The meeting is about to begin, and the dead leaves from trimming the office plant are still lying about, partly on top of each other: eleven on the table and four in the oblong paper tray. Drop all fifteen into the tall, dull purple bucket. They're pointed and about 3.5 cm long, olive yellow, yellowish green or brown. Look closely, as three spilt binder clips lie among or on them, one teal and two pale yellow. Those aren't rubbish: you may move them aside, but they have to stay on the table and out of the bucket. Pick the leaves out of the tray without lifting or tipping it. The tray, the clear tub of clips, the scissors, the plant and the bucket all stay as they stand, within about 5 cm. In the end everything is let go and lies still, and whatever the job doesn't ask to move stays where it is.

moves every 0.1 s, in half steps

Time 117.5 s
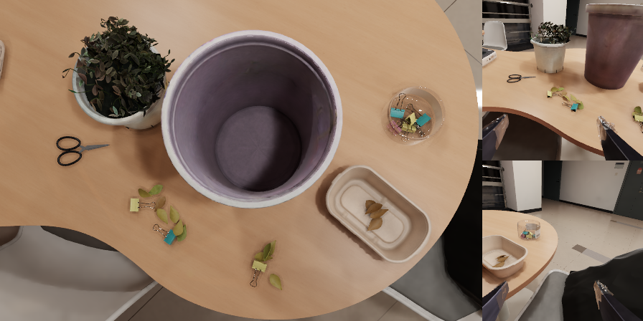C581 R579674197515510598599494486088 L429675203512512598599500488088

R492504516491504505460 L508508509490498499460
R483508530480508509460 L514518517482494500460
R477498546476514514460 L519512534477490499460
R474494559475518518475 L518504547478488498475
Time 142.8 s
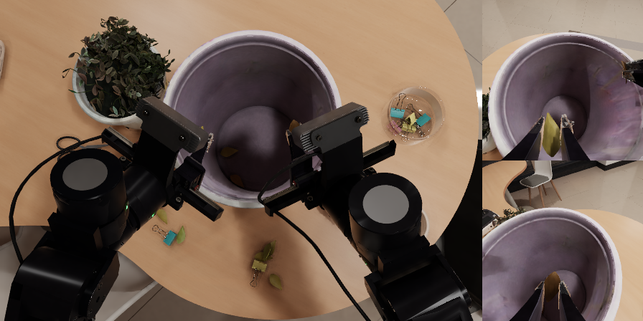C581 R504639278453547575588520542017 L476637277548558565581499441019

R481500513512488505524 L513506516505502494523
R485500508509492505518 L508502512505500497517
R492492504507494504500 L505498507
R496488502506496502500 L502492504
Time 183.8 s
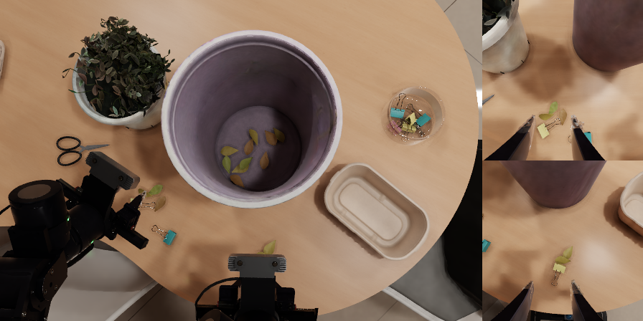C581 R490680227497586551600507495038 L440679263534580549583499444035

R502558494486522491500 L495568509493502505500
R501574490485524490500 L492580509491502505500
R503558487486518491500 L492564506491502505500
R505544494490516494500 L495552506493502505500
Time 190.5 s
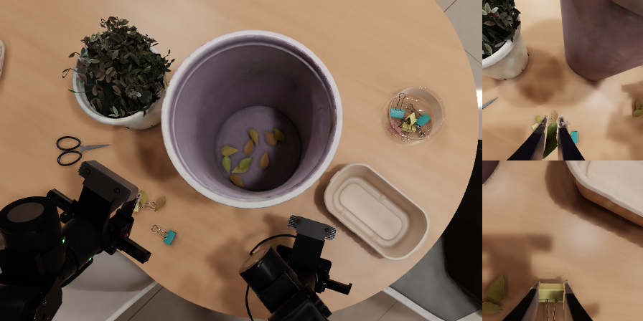C581 R511709234515593534595496469024 L445665259535576555585499447011

R492522501 L534430500509492495491
R493520499 L537432502509492495491
R493520499 L538434501509492495491
R494516498 L542438506509492495491
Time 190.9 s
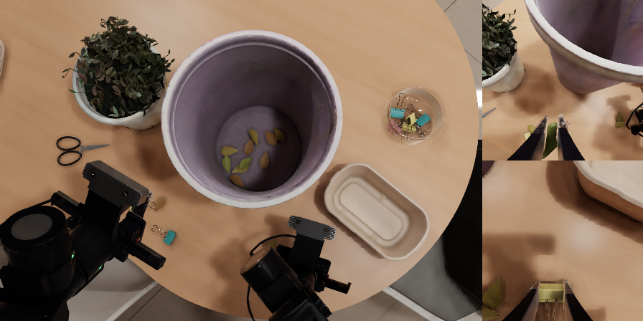C581 R510711234514593534595497470024 L453652259536572560586500449011

R493512499 L546440510509490495491
R493510499 L548444514509490495491
R494510498496498502514 L553458521507490495491
R493508499497498503513 L553464526507490495491
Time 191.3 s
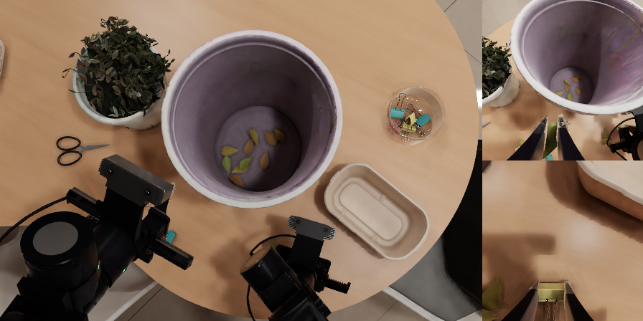C581 R510711234514593534595497470030 L465642262537566565587500451010

R494508498497498503510 L555468528507492495491
R497504500 L556476533509492495491
L556482542509490495491
L557484545509490495491
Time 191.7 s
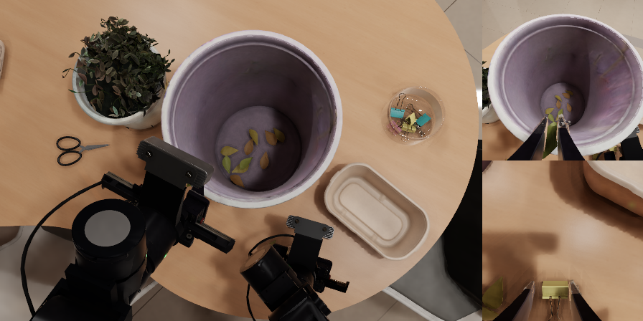C581 R510712234513593534595498470036 L477638267537562569588500453010

L531488531508492496491
R500488500 L524496528508492496491
R500478500 L526494535509492495491
R500472500 L528496539509492495491
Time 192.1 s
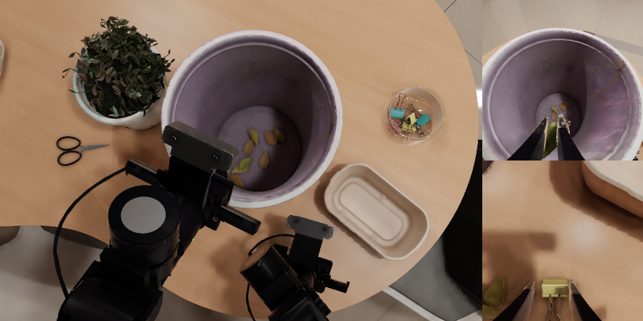C581 R510711234513594533595497470036 L483639272536559572589500455010

R500478500 L516496524505494497491
R500474500 L504492514505494497529
R500468500 L499490510505494497529
R499466502 L498490512507496498521
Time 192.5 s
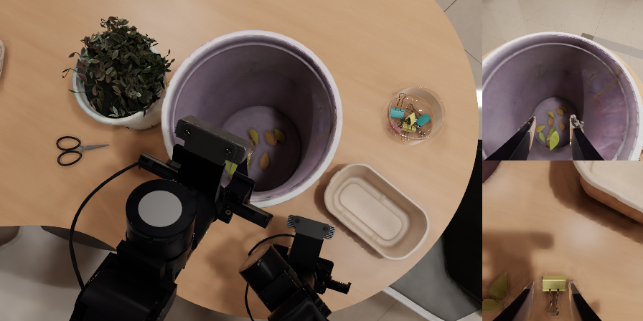C581 R510708234513594533595497470036 L486639274537558573590499455036

R499468502 L497490510506496499500
R500472500 L498492509504496498500
R498472499 L498492509504496498500
R498472499 L498492509506496499500
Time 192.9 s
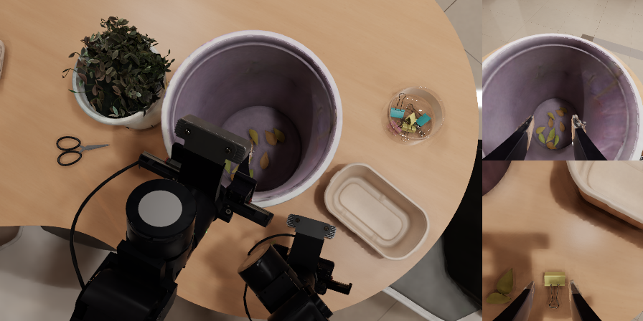C581 R510704234513594532595497470036 L486639274537557573590499456038

R498474499 L498492509506494499500
R498480499 L497494510504494498500
R497486500 L498496506
R499488502
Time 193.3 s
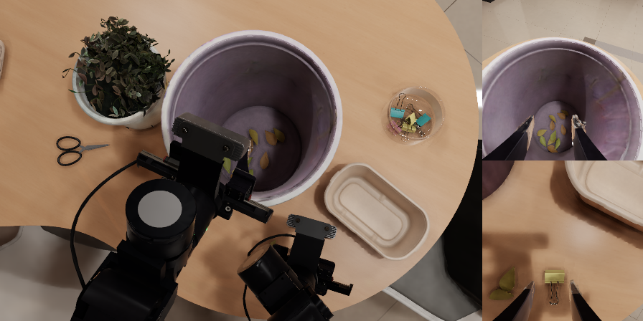C581 R510703234513594532595496471036 L486638275535556575591500458038

R499488502
R497488500
R497488500
R500490500
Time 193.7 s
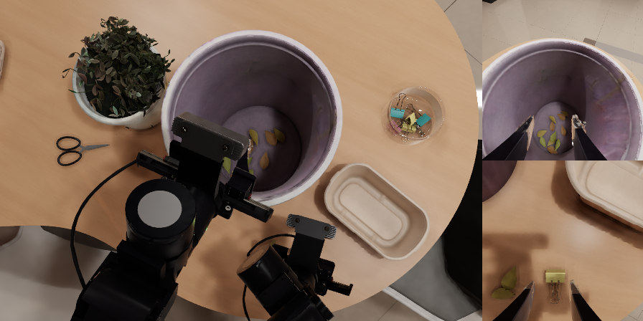C581 R509702234513594533596497471036 L486638275535555575591500458038

R500494500
hold
hold
hold
R496502499503502497500 L483498483496506505500
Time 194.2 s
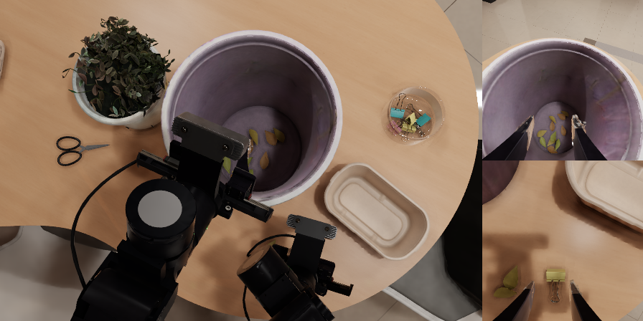C581 R509701234513593533596497471036 L485638275535556575591500458038

R492502501505504497500 L466496466489512509500
R487502503507504495500 L450496451487518513500
R489506504507506495500 L438496446488518511500
R492508504507506495500 L447502451491516511500
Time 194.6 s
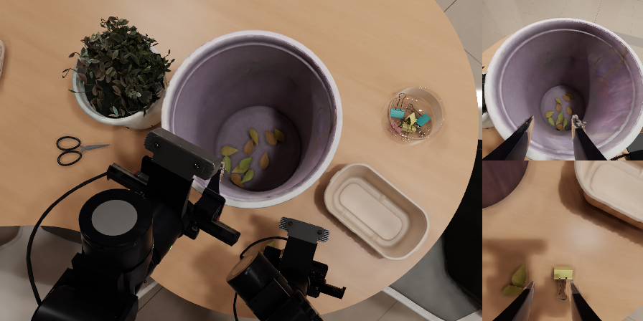C581 R506701234514592536595497469036 L476638268537563568587502451038

R493508502507506495500 L449516458488518511500
R491506505509506495500 L445526459488518511500
R492506506508506496500 L450528460488518511500
R489504507508506496500 L450532466489518509500
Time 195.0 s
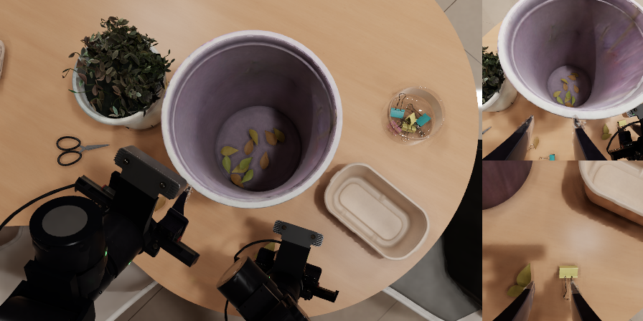C581 R504701234517590540594497467036 L465643262538570560582503443038

R489504507508506496500 L452540470489518509500
R492506504507506495500 L455542473489518509500
R492508504507506495500 L458544478489518509500
R492506504508506494500 L460550479489520509500
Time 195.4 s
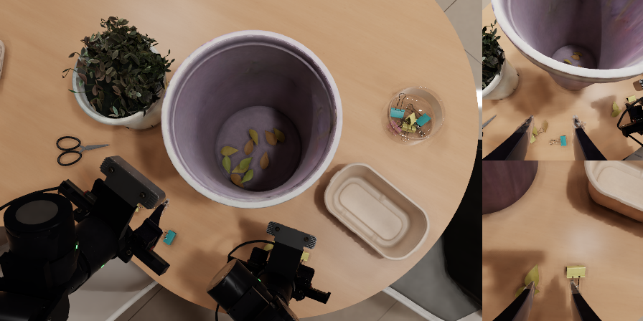C581 R502701234519588543594497465036 L455652258539577551577504436038

R492506504508506494500 L463550482488518508500
R492506504507506495500 L467554486488516508500
R495506503507506495500 L471564488488518508500
R496506505508506494500 L469574490488518508500
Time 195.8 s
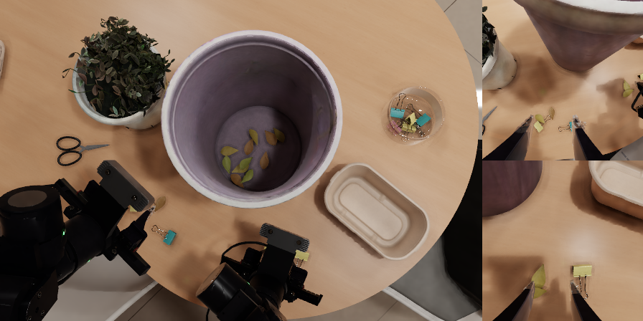C581 R499701234521586546593497463036 L448663257538582543571504430038

R497506503505504494500 L478552492491514505500
R497506503505504494500 L485550496492514504500
R496506505507506495500 L487560497491514505500
R493506505507506495500 L481576497489516507500
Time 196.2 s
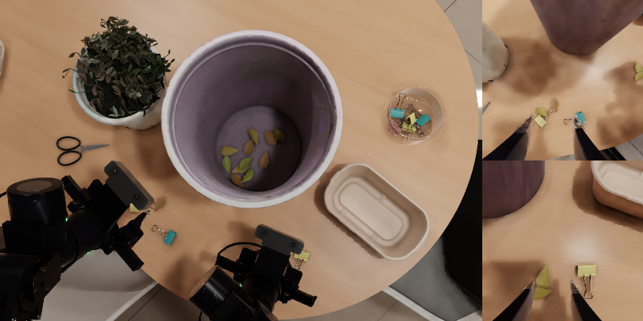C581 R498701235523585548592497461036 L444674256537586535566502425038

R496506502505504497500 L486556498491512505500
R497506503505504494500 L492552501493512505500
R495506503508506494500 L493562502492514506500
R493506502508506494500 L492572504489514507500
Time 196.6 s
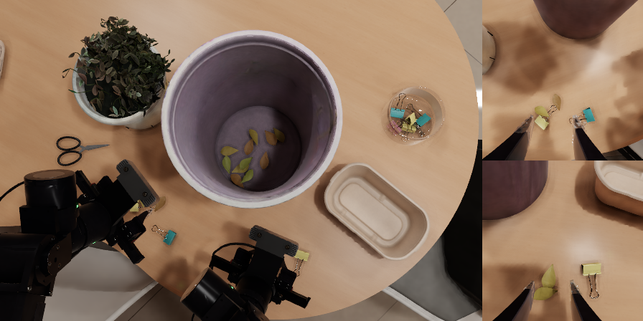C581 R496702235525583550591497459036 L441686257536589528560501420038

R496506502505504494500 L492558501491510505500
R499506504504504495500 L497546500493510505500
R502506504505504497500 L502540501493510505500
R500506503505504497500 L503540500493508505500
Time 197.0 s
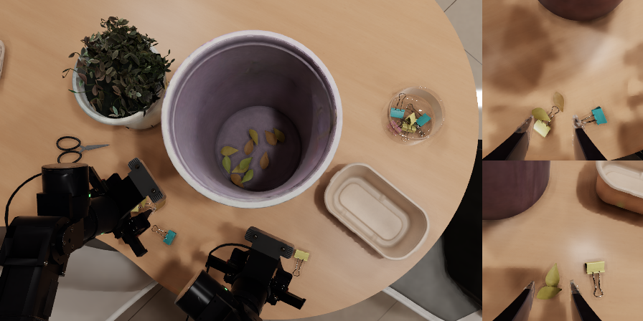C581 R495702235526582551591497458036 L440695258533592522556499417038

R500506503505504497500 L501530498495508503500
R500506503504504495500 L503522500496506502500
R502506504504502495500 L504520498496506502500
R503504503504502495500 L504516498496506502500
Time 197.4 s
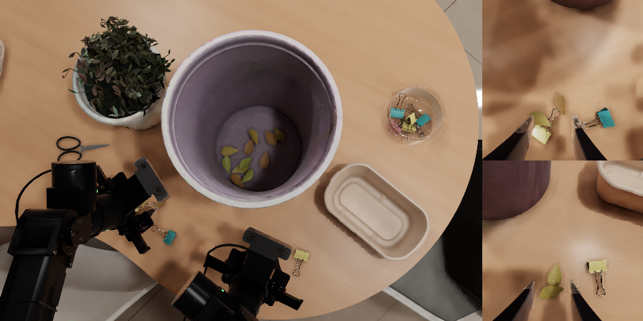C581 R494702235527581552590497457036 L440700259532593519554499416038

R502504504504502495500 L504514498497506500500
R502506504504502495500 L503514497497504500500
R502506501 L503516497496504502500
R503506503 L504514495494504501500
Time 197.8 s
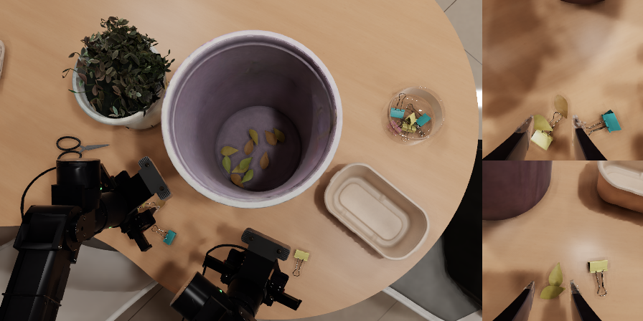C581 R493702235528581552590497457036 L440703259531593518553499415038

R503504503 L505508494
R505504504 L504500493
R505504504 L504498493
R503504503 L504498493
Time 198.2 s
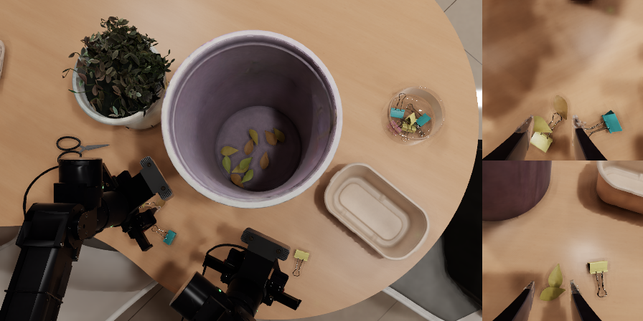C581 R494703235529580553590496457036 L440703259531593517552498415038

L502500494
L504500495
L503500497
hold
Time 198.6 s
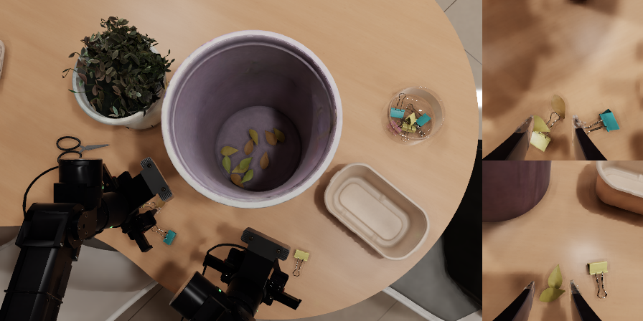C581 R494703235529580553590496457036 L440703258532593516552497415038

hold
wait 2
R505520507500502500494 L509520502500484500493
R510538513500500500494 L517538504500468500493
R508548512 L513542506502474501495
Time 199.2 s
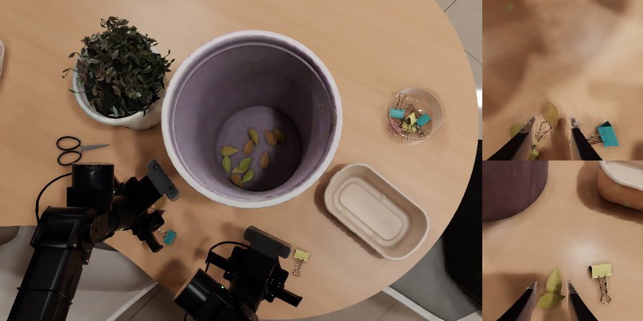C581 R495707236530579553589496455031 L443709257531594517559495419032

R504546508 L503532513506486502500
R497536500 L492524509506494502500
R495530496 L489524504503496503500
R495518496 L490518502
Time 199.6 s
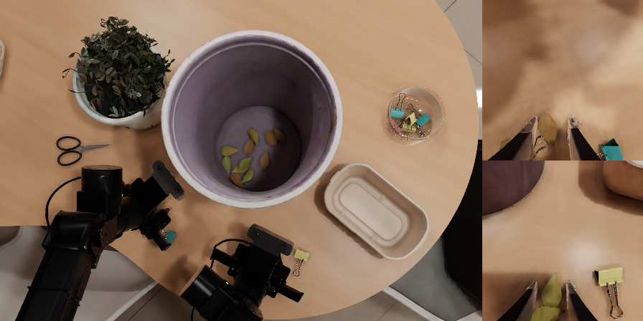C581 R495712237530578554589496455030 L444713258531593520561497421031

R494514498 L490514502
R495514496496500502470 L492514501502496504470
R497514495496500502470 L492514501501496506470
R501514493494498501483 L494514492495498503485
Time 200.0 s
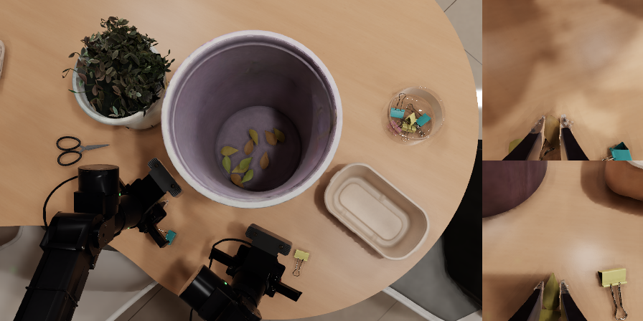C581 R495712238530578555589497455017 L443713260530592523562499422015

R501514493494498501484 L495514491495498503486
R501514493493498502484 L496514489495498503486
R501514493493498502490 L495512491495498503486
R513494503493498502490 L496492492
